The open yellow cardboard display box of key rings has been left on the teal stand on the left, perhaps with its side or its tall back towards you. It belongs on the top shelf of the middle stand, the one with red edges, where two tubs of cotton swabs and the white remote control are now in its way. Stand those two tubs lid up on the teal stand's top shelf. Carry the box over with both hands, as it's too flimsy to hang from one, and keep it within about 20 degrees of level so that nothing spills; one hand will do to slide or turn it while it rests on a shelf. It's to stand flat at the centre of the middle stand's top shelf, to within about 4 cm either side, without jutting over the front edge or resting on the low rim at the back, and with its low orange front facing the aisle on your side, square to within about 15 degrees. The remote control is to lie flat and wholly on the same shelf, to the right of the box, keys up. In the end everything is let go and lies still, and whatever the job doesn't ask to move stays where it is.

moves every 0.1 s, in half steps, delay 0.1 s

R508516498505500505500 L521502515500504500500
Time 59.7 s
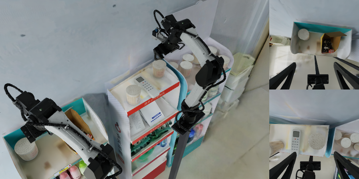C547 R534699503470590531573501568094 L406696382467587536572498570094

R514532496511500509500 L543504528502510501500
R521546492516500514500 L576506550502516501500
R521536494527498522500 L596502557505516503500
R513520501529496523500 L606494560509514504500
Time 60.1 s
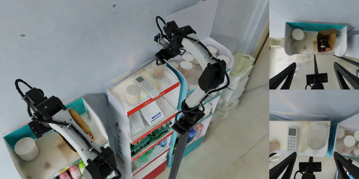C547 R538708501470590531574501567094 L414698389472588539579498562094

R504512507529494521500 L603496559509512504500
R493496514521494517500 L597498559509508504500
R489490513516494512500 L596500563509508504500
R489484511511494509500 L592500564509506504500
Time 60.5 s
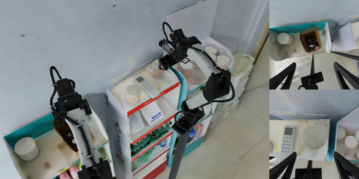C547 R540713500464585539574501567094 L435698401478587545588498547094

R491486506508496508500 L591500567509506504500
R494490502506496507500 L588504571507506504500
R496492499505496505500 L589504575507506504500
R496492499505496505500 L590498579509508504500
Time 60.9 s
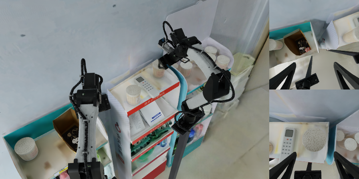C547 R540712501462583541574500567094 L453700411484586548594498535094

R496492499505498505500 L590486581513508503500
R496492499505498505500 L591480583517510502500
R496492499505498505500 L595480584517512502500
R496490499505498505500 L597482583515512502500
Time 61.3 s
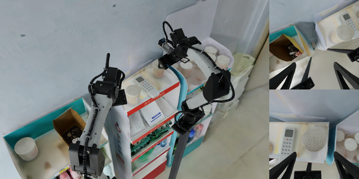C547 R540712501462583541574500568094 L471703423489585551597499523094

R496490499505498505500 L600484585515514502500
R498490499505498505500 L595488584513514503500
R498490499505498505500 L593490583513514501500
R498490499505498505500 L571504578511510501500
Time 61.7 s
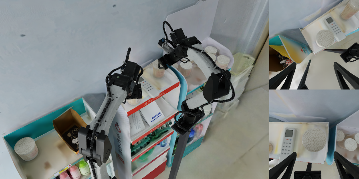C547 R540712501462583541574500568094 L489703435494584554599500511094

R498490499505498505500 L551518573511506501500
R496490499505498505500 L523526560509502502500
R496492499504498505500 L510526553509500502500
R498494499 L502512537509500502500
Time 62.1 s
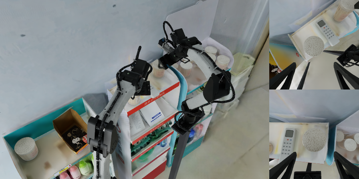C547 R540711501461582542574500568094 L498708445497583556600499507094

L498508523507500502500
L493508514
L492508510
L492506510
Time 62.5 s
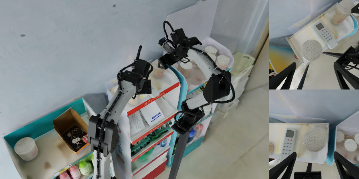C547 R539711501461582542573501568094 L499709447498581558600498507094

L492506508
L492506508
L492508508
L492506508
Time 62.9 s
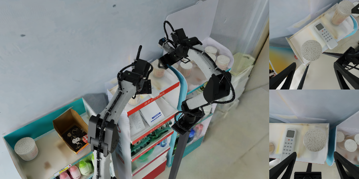C547 R539711501460581542573501568094 L499709447498581559600497507094

L492506508
L491508506
L491508506
L491508506
L491506506
L491506506
L491506506
L491506506
L491506506
L491506506
L493506504
L497506503
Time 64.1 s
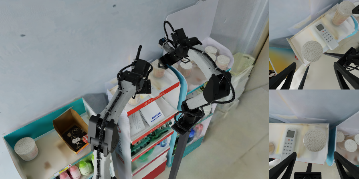C547 R539711501460581542573501568094 L498709448497581559600499507094

L498504501
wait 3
R492514508 L494518508
R486528516 L488534516
R477540523 L488546526
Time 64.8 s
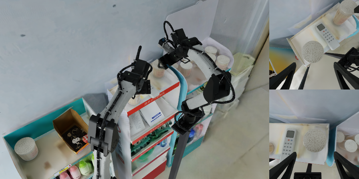C547 R539712502460581542573501568094 L497711449496581559600500507094

R474542528 L494542533
R476530525 L503524528
R478528527 L507522527
R482524526 L509518525503504495500
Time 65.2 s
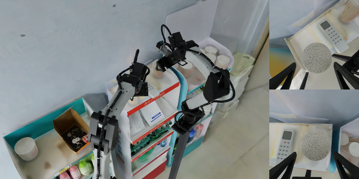C547 R536718504459581541572501570094 L495718452494581558600501508094

R483528523 L508522523
R485526521 L509522518
R486522518 L510518514
R488520518 L512514513501504496500
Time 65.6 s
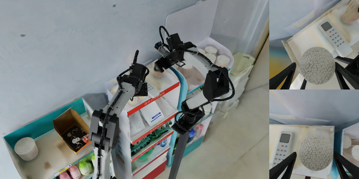C547 R534721506458581542572501570094 L494721456494581559600502508094

R490520515 L509514512501504496500
R490522515 L509516512498504494500
R489522513 L508518512498504494500
R491520513 L508514508498504494500
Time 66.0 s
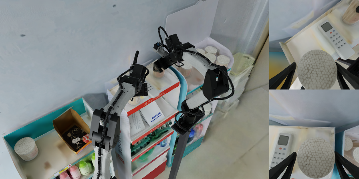C547 R533722507458580542572501570094 L494723457494581559600502508094

R494516510497504497500 L511508503498504494500
R496512507497504497500 L513502501498504494500
R498512507497504497500 L513502501498504494500
R497512505497504497500 L513502501498504494500
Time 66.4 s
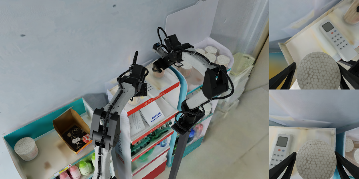C547 R532723508457580542572501570094 L494725458494581559600502508094

R499512504497504497500 L513502501498504494500
R499512504497504497500 L513500501498504494500
R499512504496504495500 L513500501498504494500
R499512504497504497500 L512500499
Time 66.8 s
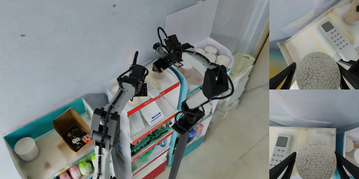C547 R532723508457580542572501570094 L494725458494581559600502508094

R499510504497504497500 L510498499
R499510504497504497500 L510496499
R499510504497504497500 L510496499
R499510504496504495500 L508496500
R499510504496504495500 L510496499
R499510504497504497500 L508496500
R499510504497504497500 L508496500
R499510504497504497500 L510496499
R499510504497504497500 L508496500
R499510504497504497500 L508496500
R499510504497504497500 L508496500
R499510504496504495500 L508496500
R499510504496504495500 L508496500
R499510504497504497500 L508496500
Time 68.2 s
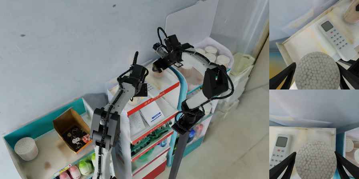C547 R532724508458580542572501570094 L495725458495581558600501507094

R499506502 L506496500
R499506502 L504496501
R499506502 L504496501
R499506502 L502496501
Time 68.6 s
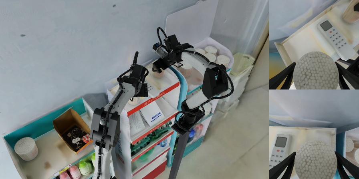C547 R532724508458581542572501570094 L495725458496581558600500507094

R499506502498504499466 L502496501502500499466
R499506502499504498466 L502496501502500499466
R499506502499502498482 L502496501502500499481
R499506502499502498484 L502496501502500499485
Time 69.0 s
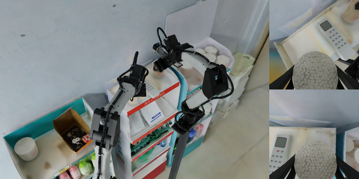C547 R532724508459581542572501569077 L495725458496581558600500507077

R499506502498502499484 L502496501502500499485
R499506502498502499484 L502496501502500499485
R499506502 L502496501
R499504502 L502496501
R499506502 L502496501
R499504502 L501496502
R499478502 L501468502
R499452502 L500440500
R487420489499498498490 L485414483502492499490
R474392474 L465400464500484500490
R449408441500492500490 L430434426496470501490
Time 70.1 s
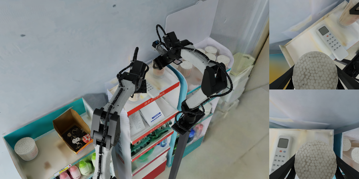C547 R531718509459581542572500569077 L496718459497580560600499507077

R432438417496490499490 L399458397496454501490
R426470402493490496490 L374472379499444502490
R426476404493494496490 L365470375502438501490
R427468414497500497490 L369470382507436502490
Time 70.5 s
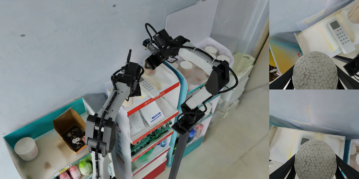C547 R516709495453581536562501578077 L485716446488583554597499523077

R425460421500502500490 L373478385507434502490
R423458423502502501490 L375484385505434503490
R424458427502502501490 L375488383504434505490
R427464429502502501490 L374490381504434505490
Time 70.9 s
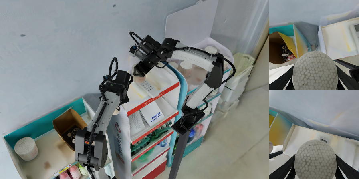C547 R501706478451582530554502584077 L468715431474582550587498549077

R427468431502502501490 L376490378502436506490
R444494447502504501490 L375492374502436506490
R457518462502504501490 L375494374500436506490
R478536489504508501490 L376500372498438509490
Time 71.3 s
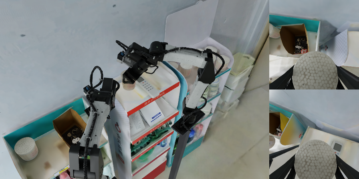C547 R488706465450583526549502587077 L450715416461582541569497572077

R486548504505510503490 L379504373498440509490
R490554509505508505490 L379510375496442507490
R488548509506506509490 L380512379496444507490
R486528510506504513490 L380516387496446507490
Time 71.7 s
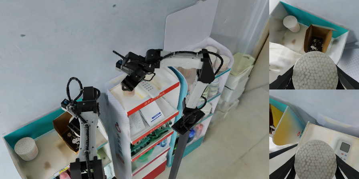C547 R488718463455585527551500586077 L431717400450582527543497590077

R486510508507504517490 L385522399496452507490
R486494508507504517490 L386526415498458507490
R489494507506504515490 L387528427500462506490
R494502508505504511490 L385534442502464506490
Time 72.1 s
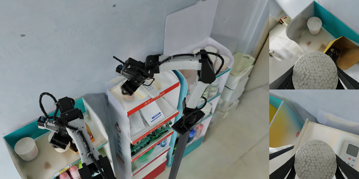C547 R487724463454584527551501586077 L411722383444582508513500599077

R495510505505504509490 L383540451502464506490
R495508505504502505490 L386550461501468504490
R495508505 L390552461502468506490
R497508505 L411556470502476508490
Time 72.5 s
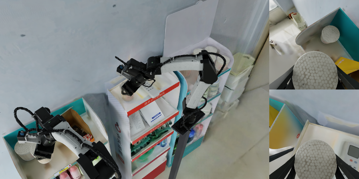C547 R486724464450582528552502586077 L392730374444583494490501600077

R497508505 L432562477502482508490
R499506504 L458564484502490508490
R499506504 L473562491502494506490
R499506504 L482558495502498508490
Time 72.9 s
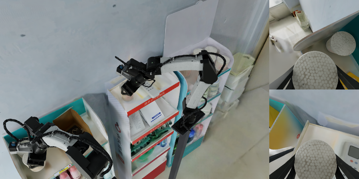C547 R486724464450582528552502586077 L383742370445583488481501598077

R499506504 L484556496502498508490
R499506504 L486548493502498508490
R499506504 L484540494502498506490
R499506504 L484528494502498506490
